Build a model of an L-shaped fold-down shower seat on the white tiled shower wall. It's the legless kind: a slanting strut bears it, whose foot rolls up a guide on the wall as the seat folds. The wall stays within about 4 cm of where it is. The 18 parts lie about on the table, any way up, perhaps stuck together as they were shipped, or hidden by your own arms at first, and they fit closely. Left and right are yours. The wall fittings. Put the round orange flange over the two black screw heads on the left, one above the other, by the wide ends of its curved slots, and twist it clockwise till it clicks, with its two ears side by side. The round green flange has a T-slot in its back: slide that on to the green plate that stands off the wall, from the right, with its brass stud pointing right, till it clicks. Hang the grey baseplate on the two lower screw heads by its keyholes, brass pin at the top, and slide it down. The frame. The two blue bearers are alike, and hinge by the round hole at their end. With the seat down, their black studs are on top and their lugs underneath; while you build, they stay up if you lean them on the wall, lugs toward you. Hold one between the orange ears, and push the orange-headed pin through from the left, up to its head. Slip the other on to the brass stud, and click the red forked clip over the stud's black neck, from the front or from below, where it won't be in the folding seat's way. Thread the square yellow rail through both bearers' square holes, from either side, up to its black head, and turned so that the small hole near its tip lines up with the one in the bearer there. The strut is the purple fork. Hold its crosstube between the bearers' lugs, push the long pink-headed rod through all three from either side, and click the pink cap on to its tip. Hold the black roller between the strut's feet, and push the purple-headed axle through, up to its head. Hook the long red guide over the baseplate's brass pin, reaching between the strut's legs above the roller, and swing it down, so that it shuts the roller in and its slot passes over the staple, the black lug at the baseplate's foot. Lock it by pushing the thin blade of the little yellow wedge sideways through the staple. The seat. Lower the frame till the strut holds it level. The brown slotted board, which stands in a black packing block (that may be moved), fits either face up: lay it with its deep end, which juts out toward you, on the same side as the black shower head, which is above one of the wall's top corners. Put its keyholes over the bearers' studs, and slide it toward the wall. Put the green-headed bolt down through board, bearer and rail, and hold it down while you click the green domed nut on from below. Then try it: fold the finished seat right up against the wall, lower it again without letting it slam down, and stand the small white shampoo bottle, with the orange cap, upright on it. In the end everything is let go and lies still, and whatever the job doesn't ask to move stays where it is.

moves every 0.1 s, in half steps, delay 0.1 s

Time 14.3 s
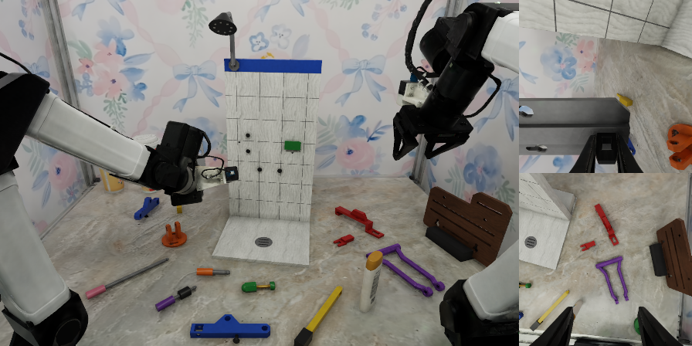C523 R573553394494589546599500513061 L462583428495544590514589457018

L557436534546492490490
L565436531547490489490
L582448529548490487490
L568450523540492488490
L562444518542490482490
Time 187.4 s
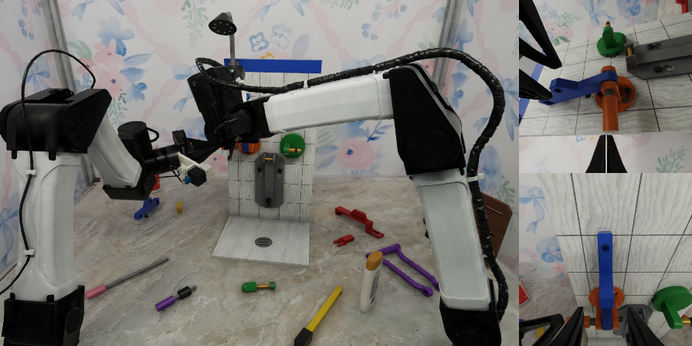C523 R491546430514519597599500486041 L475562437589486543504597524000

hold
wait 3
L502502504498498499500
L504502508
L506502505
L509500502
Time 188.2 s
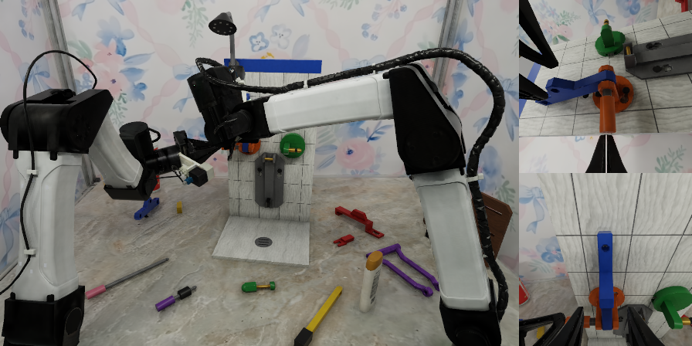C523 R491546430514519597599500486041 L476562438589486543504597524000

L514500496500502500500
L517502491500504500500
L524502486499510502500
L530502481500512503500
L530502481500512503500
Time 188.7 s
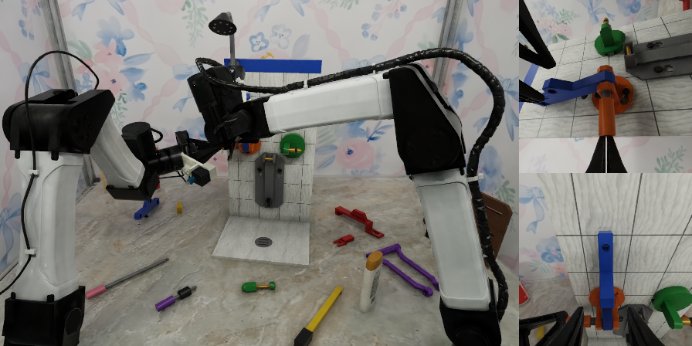C523 R491546430514519597599500486041 L477562438589486544504597524000

L530502478500514503500
L529502477500516503500
L528504474500516503500
L532504472500518503500
L538504468500520503500
L541504464500522503500
L540504465500522503500
L540504465500522503500
L540504465500522503500
L540504465500522503500
L540504465500522503500
L540504465500522503500
L540504465500522503500
L540504465500522503500
L540504465500522503500
L540504465500522503500
R510480480496492499500 L515502481500514503500
R519462459491486498500 L488500496500504500500
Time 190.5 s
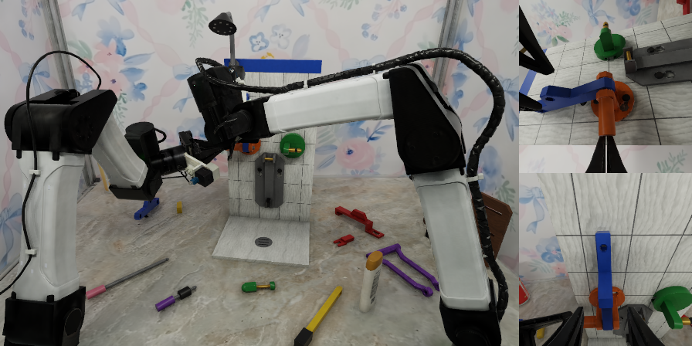C523 R491546430513520597599500487041 L479562438589486543504597524000

R528446445490484497500 L472500506500498500500
R542432431490482497500 L456502501498498499540
R551436426488480496500 L445504495498498499540
R552454431485482493500 L441504491498500499529
R565480452481484488500 L451514487488496493505
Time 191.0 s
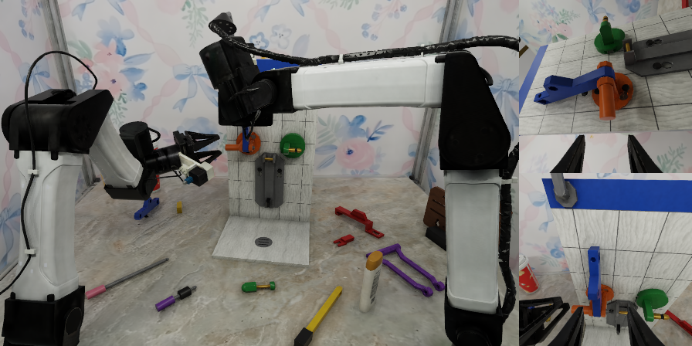C523 R497534420503525597600498497041 L472562439588486545503597525041

R579498471477486484500 L464522484480494487500
R588510482475488480500 L472524483475490483500
R597516493473492479500 L467520490473486479500
R598522495472492478500 L461516495472480478500
R592530493470492479500 L458514498474480477500
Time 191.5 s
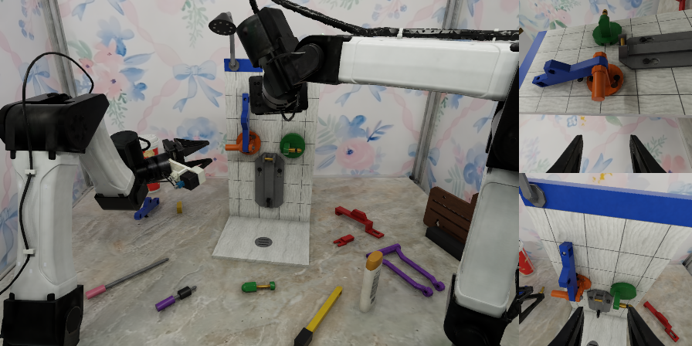C523 R512532418501537593600492503041 L468567437585486551510599512043

R590536492470492479500 L458512498474478477500
R590538489469492481500 L458508498474478477500
R587538487470492484500 L460508496474478477500
R588536482470492487500 L457504497476478476500
R587538477469492488500 L455498495477478477500
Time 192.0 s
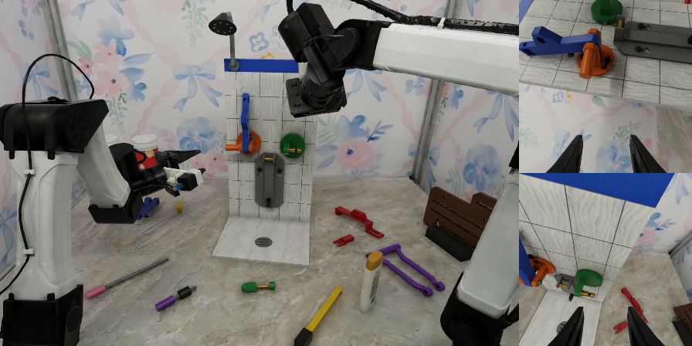C523 R530536419504552585598484506041 L463573437576488564520598495043

R583538476470492489500 L457494494480478477500
R582540470469492491500 L458492492480478477500
R581542465468492492500 L458492492480478477500
R578542462469494494500 L459494493480478477500
R576540455468494498500 L458496492480478477500
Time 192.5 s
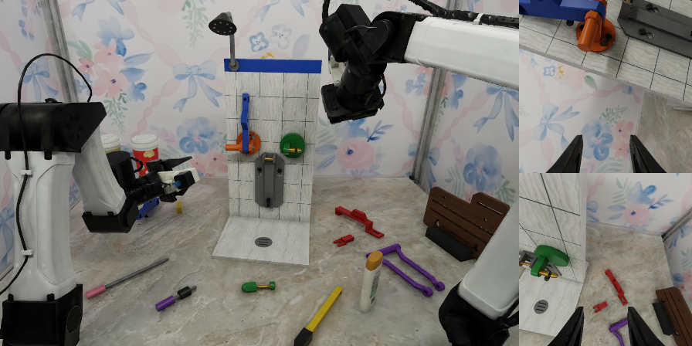C523 R548542417507566575598481508041 L457577437566490575532593484043

R574542448467492500500 L458500492477478477500
R570540446468492502500 L459502493477480477500
R565540437468492505500 L458502492476478476500
R560540430467492510500 L458506492476478476500
R555540426467492510500 L458508492476478476500
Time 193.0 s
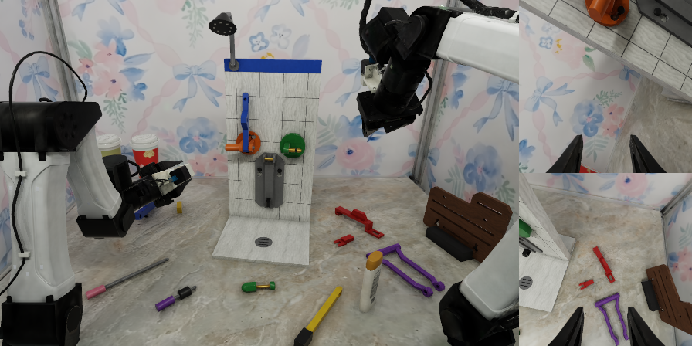C523 R563547410505578563598485509041 L452580437555496583545586475043

R549536419468492515500 L458508492476478476500
R540536410468492518500 L458508492474478475500
R533534409470492522500 L459506491476480476500
R514526430478492516500 L456510491473476473500
R497520455484490510500 L452518490469474471500
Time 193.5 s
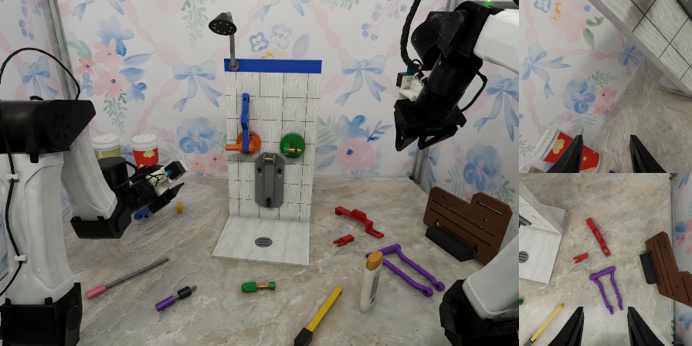C523 R576551398499587550600496507041 L446583437544504590558575468043

R487518472489488507500 L450524489463472469500
R489516481492492504500 L447526489462470468500
R492514484493494502500 L446528488462470468500
R494512485496496502500 L447532486460468466500
R497508488 L447534486460468466500
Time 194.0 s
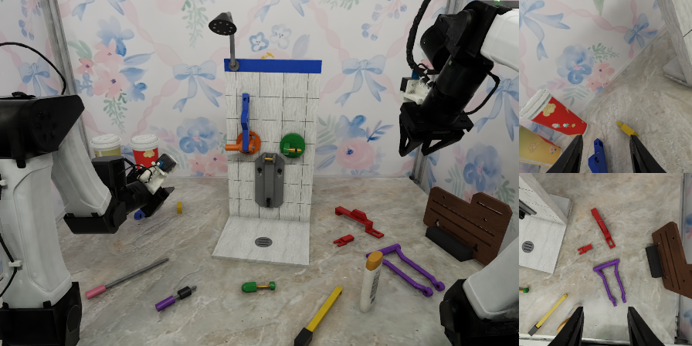C523 R574552396495588547599499512041 L438589437529519594575557465043

R497504490 L448532485462468465500
R499498494 L449528488463468466500
L448522492463468466500
L448518495466470466500
L449516493466470466500
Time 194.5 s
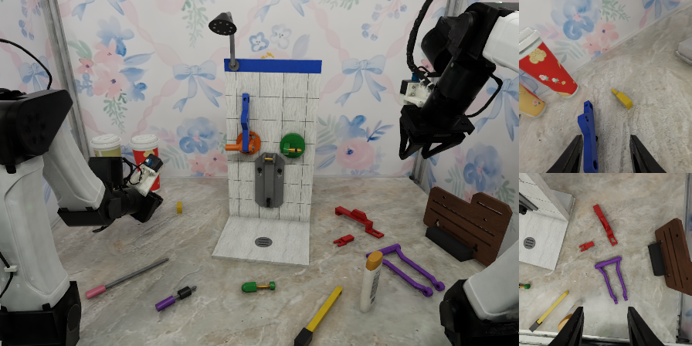C523 R574553394494588546599500513041 L430597435516540590589534469043

L452520490466470466500
L456520488465470467500
L456518488465468467500
L457516489468470470500
L467510490477476474500
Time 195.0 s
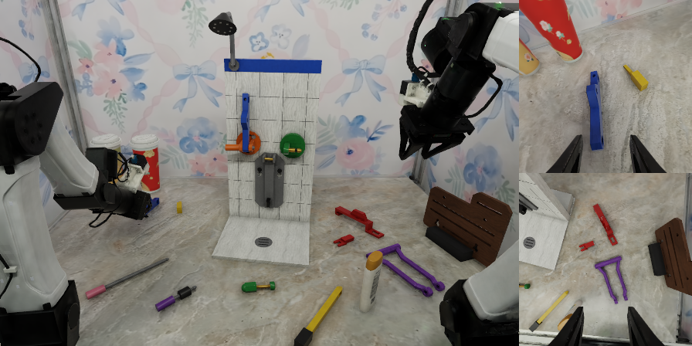C523 R574553394494588546599500513041 L421603434508558581598512481043

L480514497485484480500
L490516503490490487500
L494514511495494491500
L493508515498494493500
L495502516501496493500
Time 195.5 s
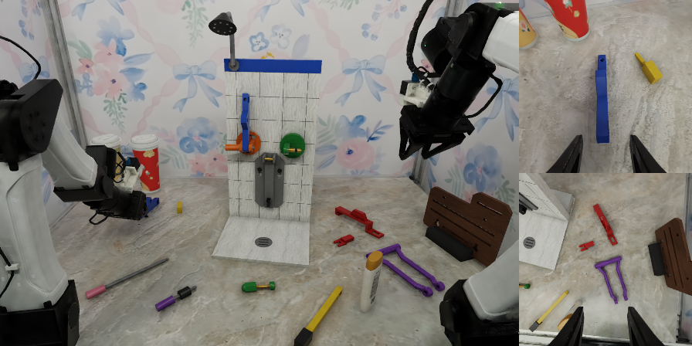C523 R574553394494588546599500513041 L419607434507565575599504487043

L495498519502496494500
L496500518502496494500
L497496513504496495500
L497492510504498495500
L497488508505498497500
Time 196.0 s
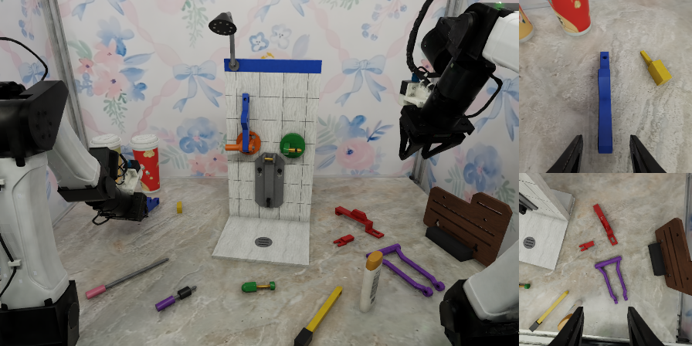C523 R574553394494588546599500513041 L419610436507567574599502489043

L497486508505498497500
L499488507505498497500
L497488508505498497500
L498488506505500497500
L499488507
L501490506
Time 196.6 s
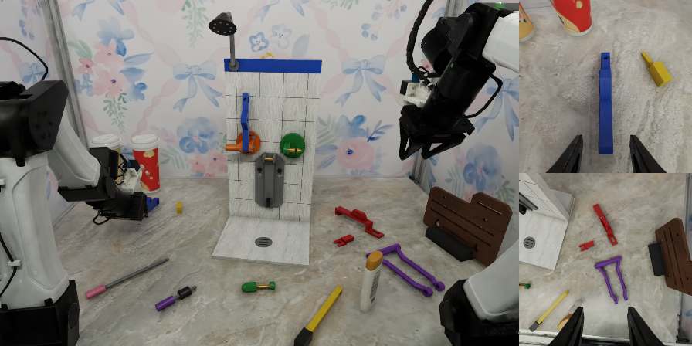C523 R574553394494588546599500513041 L419609436507566575599501490043

L501490506
L499492504
L499494502
hold
hold
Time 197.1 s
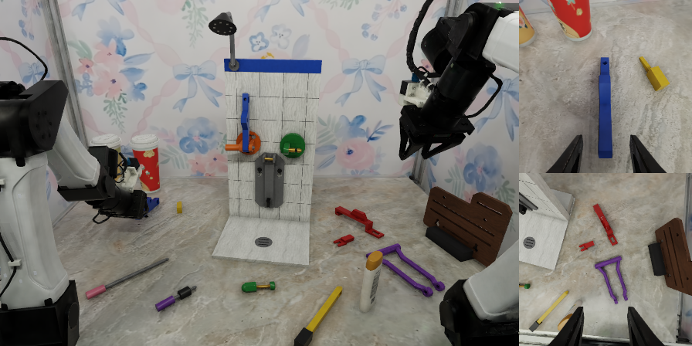C523 R574553394494588546599500513041 L419608437508565576599500489043

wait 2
L499510512
L500520523502498501500
L500520523
L501528521
L502524520502498501500
L500522523
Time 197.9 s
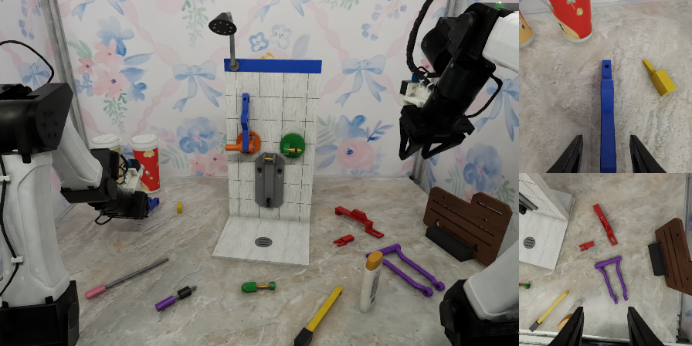C523 R574553394494588546599500513041 L418611441508564577599500490043

L501522521
L501520518
L502518517
L502518514
L503520512
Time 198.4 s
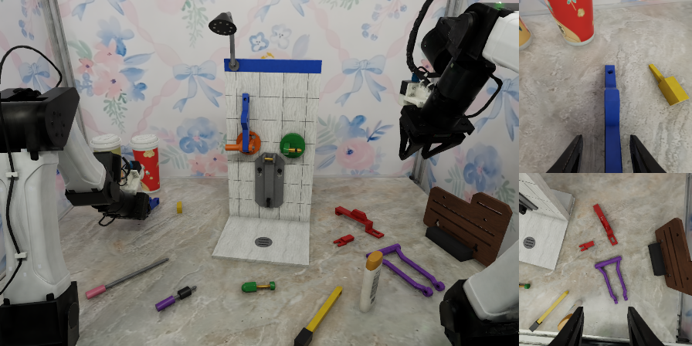C523 R574553394494588546599500513041 L418613445508562578600500490043

L504520511
L505518507
L506516502
L507514501
L507514501
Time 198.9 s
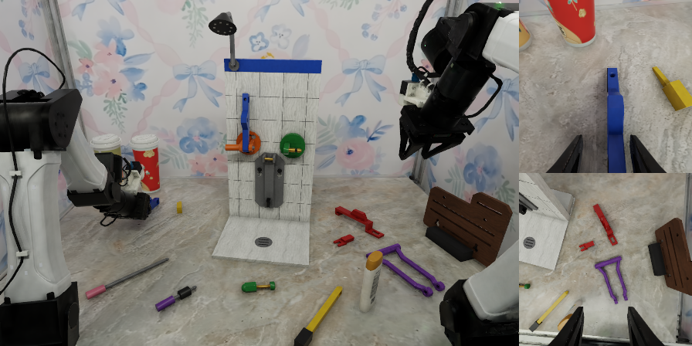C523 R574553394494588546599500513041 L418614446507562578600500491043

L506514499
L503508500
hold
hold
hold
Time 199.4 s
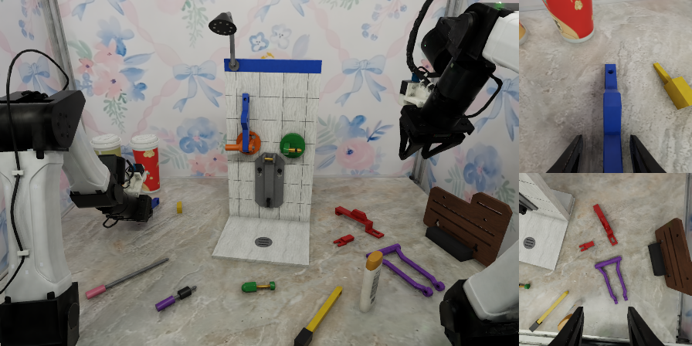C523 R574553394494588546599500513041 L418615446506563577600501491043

hold
L500500500500500500463
L500500500500500500463
L500500500500500500482
L500502500500500500494
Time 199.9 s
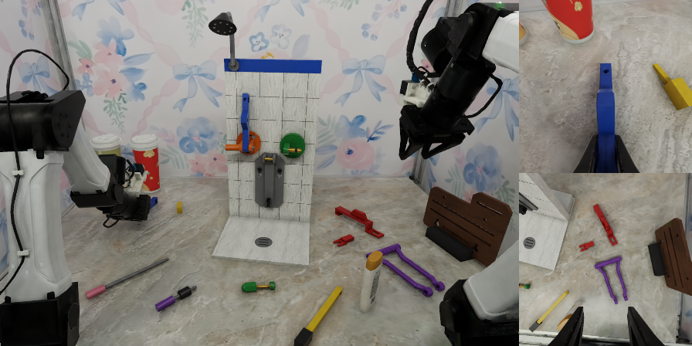C523 R574553394494588546599500513041 L418615446506563577600501491014

L500500500500500500494
L500500500500500500494
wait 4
L501480498
L501458498
L510440490503502502490
L519424482506504505490
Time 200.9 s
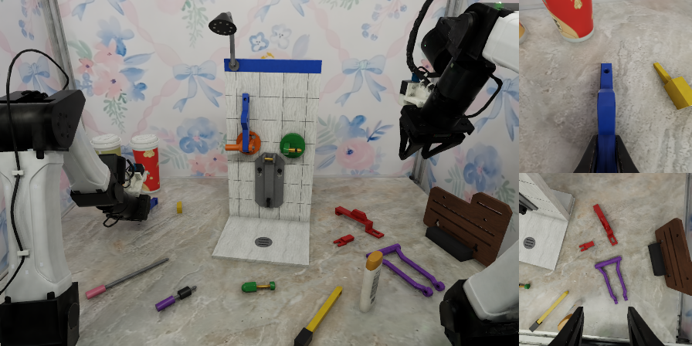C523 R574553394494588546599500513041 L419614445506565576600501491014

R472502501494502508495 L540424468513510510490
R445506502486506517495 L555442452514512514490
R425508502481508524500 L564468438513514516490
R419504503479512527500 L564472438516514518490
R419500500479516530500 L558460446521514519490
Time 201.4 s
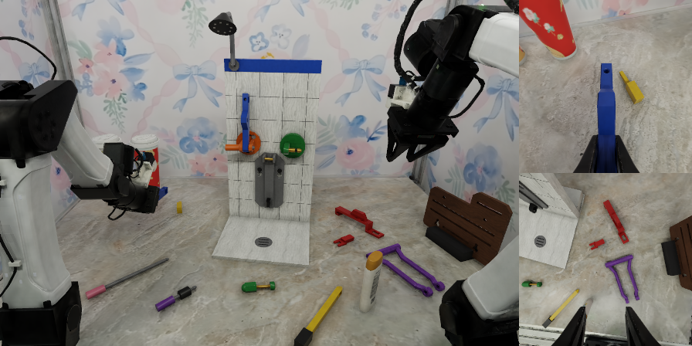C523 R564555395488591540599508512037 L431605437510560580598507483014

R418498497479516530500 L554450451525512520490
R417500496478518531500 L553444455527512521490
R417502496475518531500 L554446454527512521490
R417500496477518530500 L553452452527510521490
R416498497478516531500 L551454448527510521490
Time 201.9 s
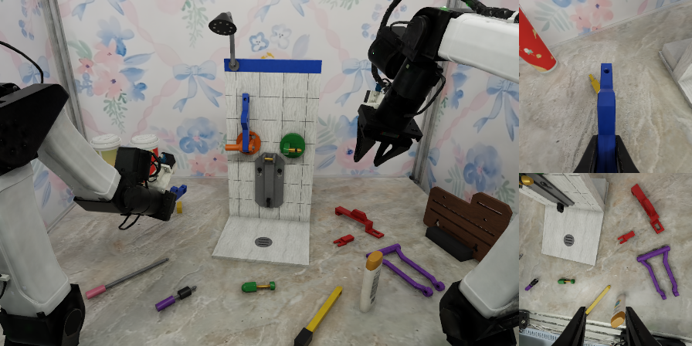C523 R549556395475592530597525502037 L445598427514551585594519473014

R413498498478516531500 L551456448525510520490
R412496502480516532500 L547454450525508520490
R409494505480516532500 L547454450525508520490
R408494507478516534500 L547456450524508521490
R408492507480514532500 L544460451524506521490
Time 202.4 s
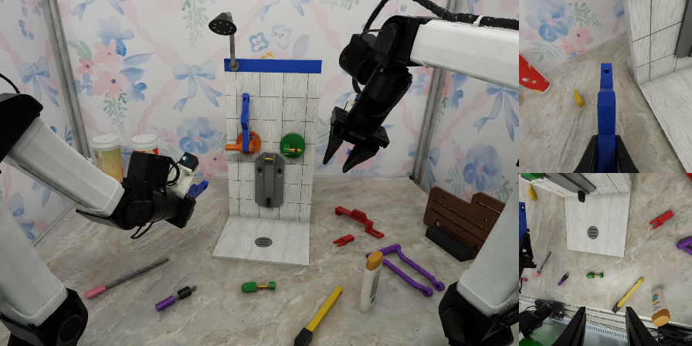C523 R533558395462590520591540490037 L459591417519541589588533466014

R408492507480514532500 L542462449522506520490
R405492507481514534500 L541464448522506520490
R405490507481514534500 L540464450522504520490
R405492507480514535500 L540464450524504519490
R405494507478512534500 L538464451524504519490
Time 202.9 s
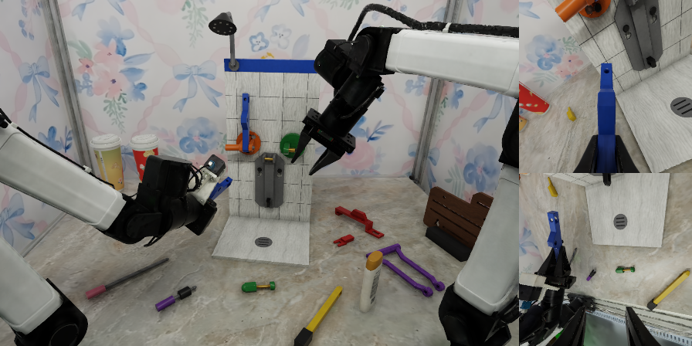C523 R518559395448584513581554477037 L474584406525532591580547462014

R411498506478512531500 L533466455522502517490
R431500504483508522500 L515472468517498514490
R446508504488506516500 L509474476516498512490
R458514502490504510500 L506472479515498510490
R462520500491502508500 L512470479517500508490
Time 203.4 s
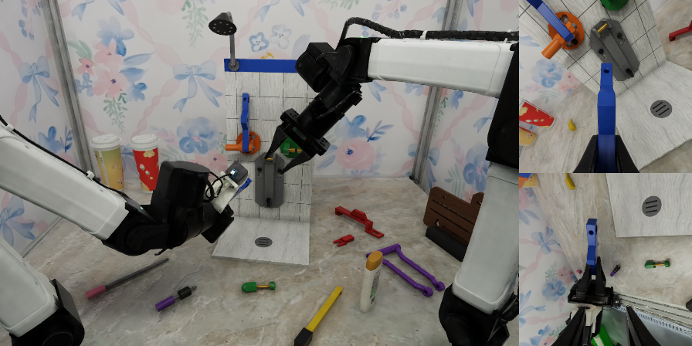C523 R506558396438577511572562468037 L482581399528527592573557462014

R466522501491500505500 L512470481515500507490
R472520501492500504500 L507472488512498504490
R474518500495500503500 L505476491510498503490
R476516499495498503500 L503476492510498503490
R477518497495498503500 L505474494510498503490
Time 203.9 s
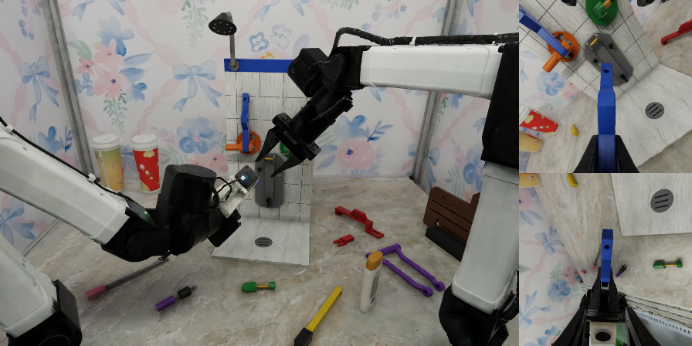C523 R503561397436576510570563466037 L485579395529524593569562462014

R478516498 L508476493509498502490
R478518498 L507476495509498502490
R481516498 L504478498507498501490
R485514496 L499482502506498499490
R488512496 L498484503506498499490
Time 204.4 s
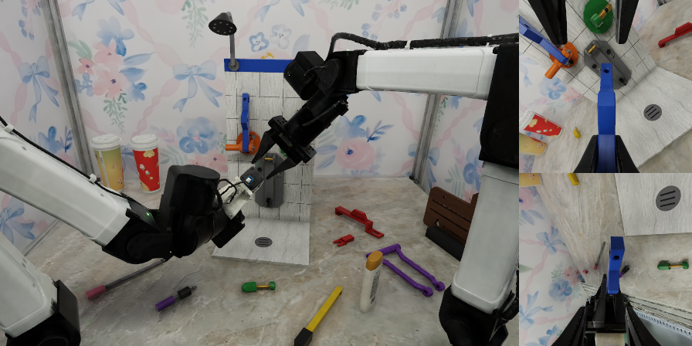C523 R501561397435575510569564466037 L487578394530522593567564463014

R491512495 L498484503506498499490
R491512495 L498484503504498498490
R491512495 L498486503504498498490
R492512497 L498486503
R494508498 L498488503
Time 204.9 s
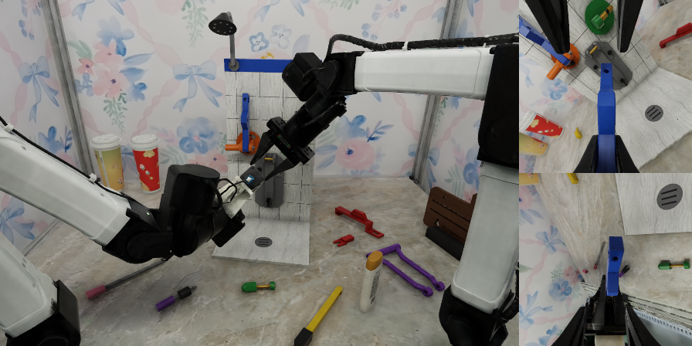C523 R500563397435575508569563466037 L487577394529521593567565464014

R497504498 L499490502
L497492500
L497494500
L497496500
hold
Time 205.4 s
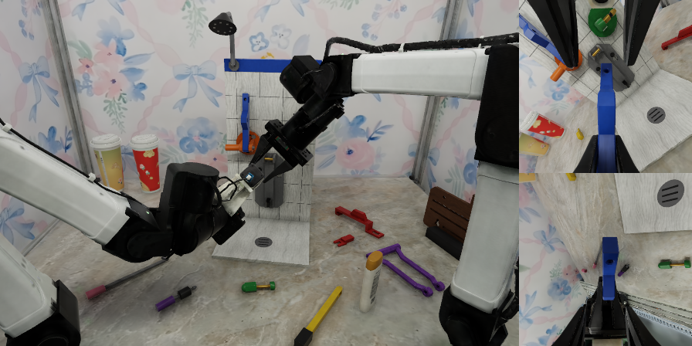C523 R499563397435576508569563465037 L487576394529520594568564465014

hold
hold
R490510503
R482520504499500502500
R482520504
R481522505
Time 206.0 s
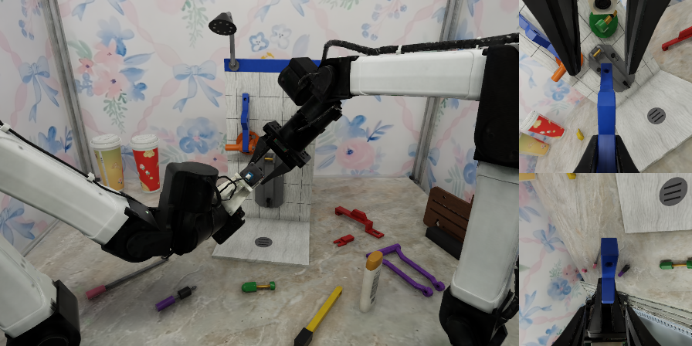C523 R498565396435576507569563465037 L487576394529520594568564465014

R481518508
R481516508
R484516508
R485516509
R488514509
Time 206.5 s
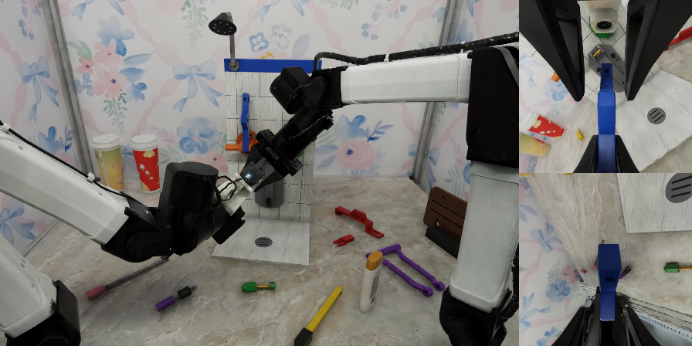C523 R494569397434575506569563465037 L487576394529520594568564465014

R488514509
R491514508
R491514508
R495510509
R498508509
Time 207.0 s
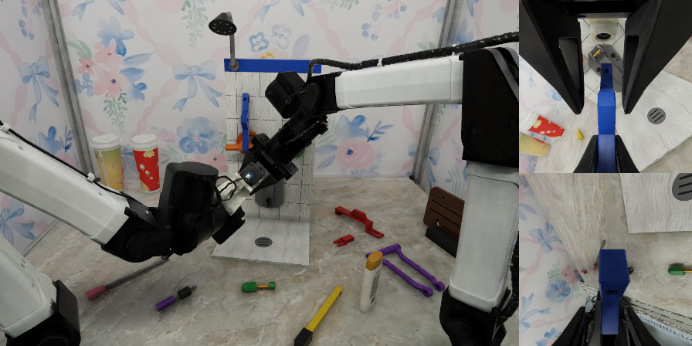C523 R492570397434575505569564465037 L487576394529520594568564465014

R501506508
R502506507
R502506507
R502506507
R503504505
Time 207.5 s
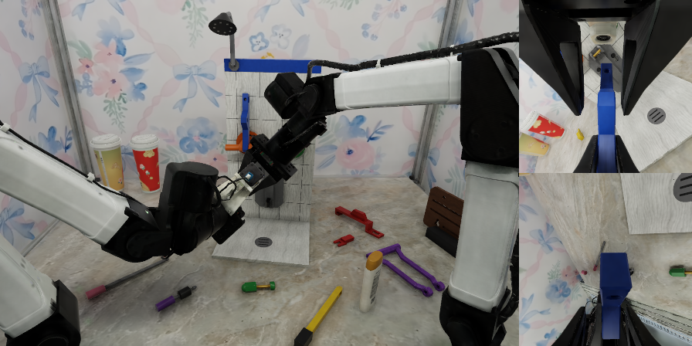C523 R492571397434575506569564465037 L487576394529520594568564465014

R502502504
hold
hold
hold
hold
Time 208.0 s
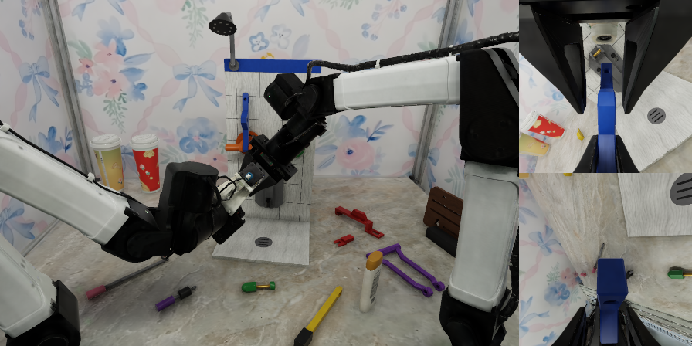C523 R492571398435575507569563465037 L487576394529520594568564465014

R500498500502500501470
R500498500502500501470
R500498500502500501486
R500498500500500503494
R500498500500500503494
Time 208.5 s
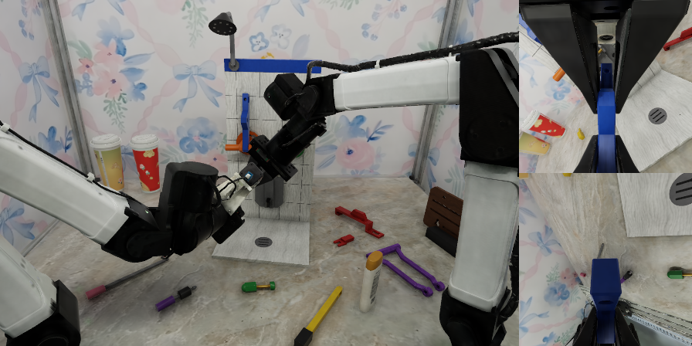C523 R492571398435575507569563465014 L487575394529520594568564466014

R500498500502500501494
R500496500
R500496500
R500496500
R500496500
R500496500
R500494500
R500494500
R500494500
R500494500
R500494500
R500494500
R500494500
R500496500
R500496500
R500496500
R500496500
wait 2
L500502500500500500514
L500502500500500500512
L500502500500500500510
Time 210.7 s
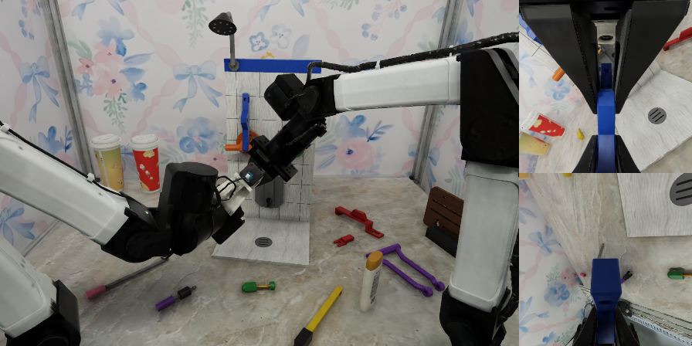C523 R492571398434575508569564465014 L487576394530520593568564464025

L496502502
L494502501
L494502501
L494502501
L493502502
L495502503
L496502502
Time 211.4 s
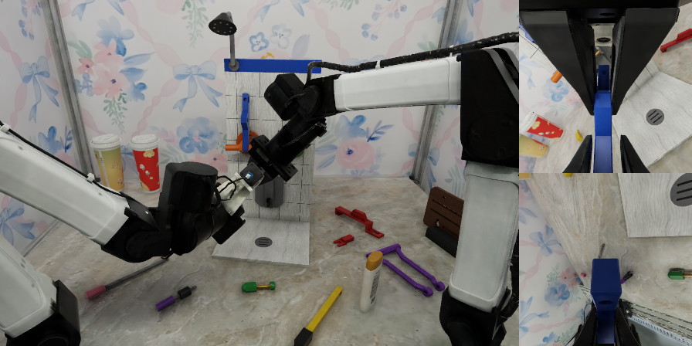C523 R492571398434575508569564465014 L487575394530519593568564465025

hold
hold
hold
hold
L495500483
L492498468
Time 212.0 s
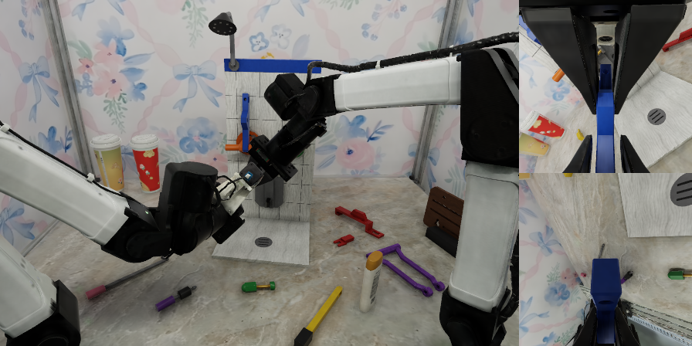C523 R492571398434575508569564465014 L487575394529519594569564466025

L488496460
L488498470
L484502478
L485508480496496502500
L487508477
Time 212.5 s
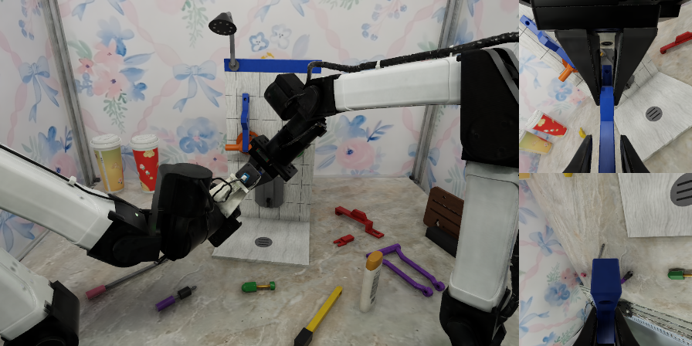C523 R492571398434575508569564465014 L486573388530518594568565466025

L489506479
L488506480
L488508480
L488506480
L490508487
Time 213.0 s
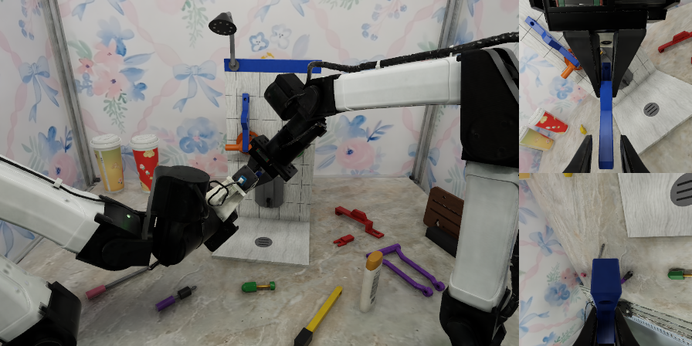C523 R492571398434575508569564465014 L485573385530518594568565466025

L492508491
L494510495
L494510495
L495508496
L497508495
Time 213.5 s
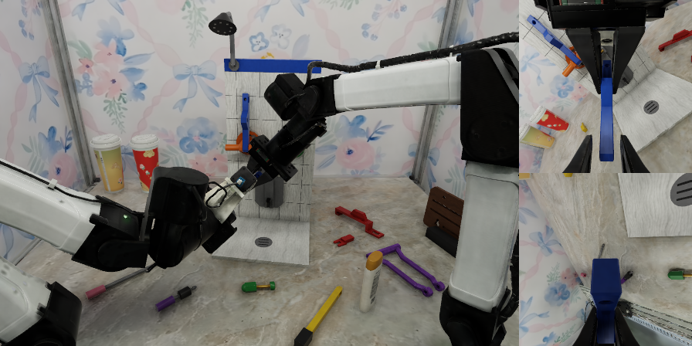C523 R492571398434575508569564465014 L484573384529518594568565466025

L498504496
L500504497
L498502499
hold
hold
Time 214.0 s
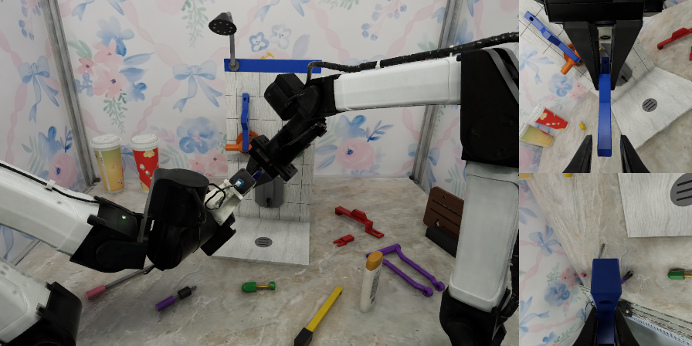C523 R492571398434575508569564465014 L484574383529519594568564466025

hold
hold
L501478521494498501500
L502456542488496499500
L507432559484494498500
L511442544488498496500
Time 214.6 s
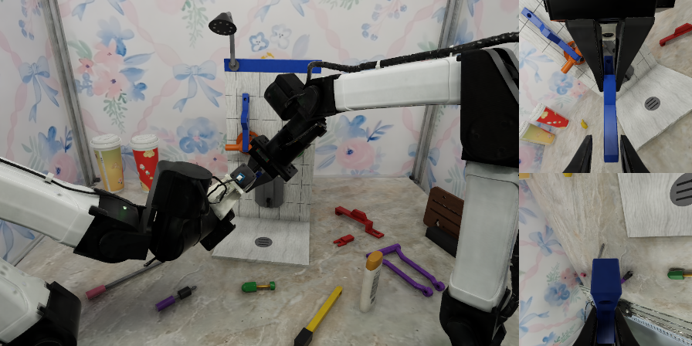C523 R492570399433574509568565466014 L483570388526524593568564464025

R503510492 L502442542487496494500
R502510494 L495458542480498500500
R500506497 L488448551477496500500
R500496497508502493490 L479440550475496496500
R499488494517502488490 L471446541471498495500
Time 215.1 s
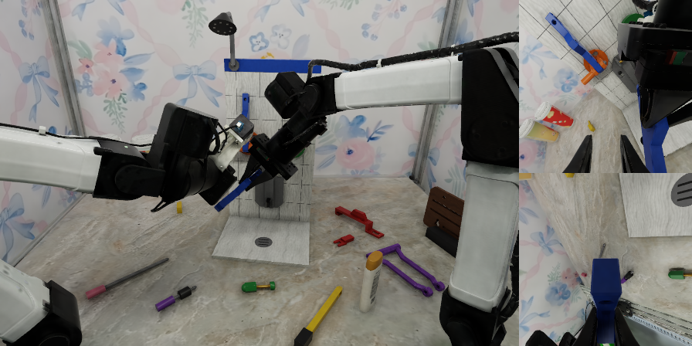C523 R492571398435575508569564465014 L481555398521530593574557465025

R499478494524504483490 L464456536468498498500
R506464502530506481490 L453466527464496497500
R512452514535508482490 L443476521462494496500
R517452521536510483490 L440486514462494496500
R529456531539510480490 L434496504461492495500
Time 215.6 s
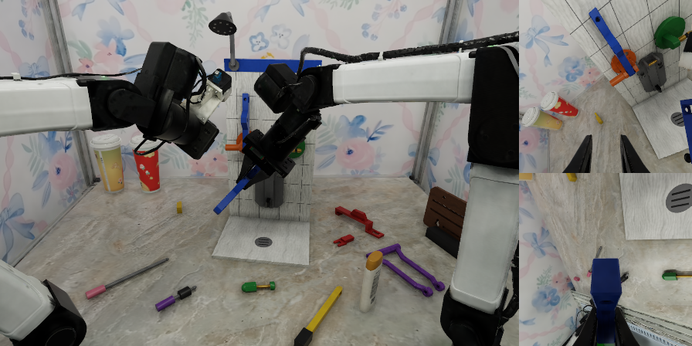C523 R492567395442580518575560474014 L469544405515544589580547464025

R538456540540512475490 L428502497458490492500
R535462540534510479490 L442508493463492492500
R546456549537510476490 L440514486463488489500
R556456554539510472490 L436522481461486488500
R549460548533510478490 L448518485467488490500
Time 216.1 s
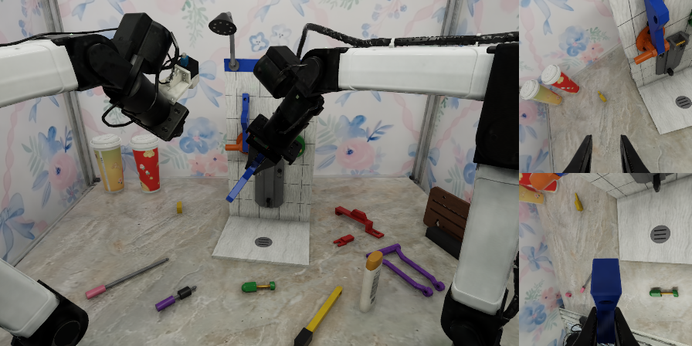C523 R497561401454582535583554483014 L454544405508561579587535465025

R559454554534510476490 L449518480469486488500
R567452560535512472490 L449522475467486487500
R562456554530512475490 L456518478471488488500
R570454557532512472490 L456518475471484485500
R575456556533512468490 L458522469471484482500
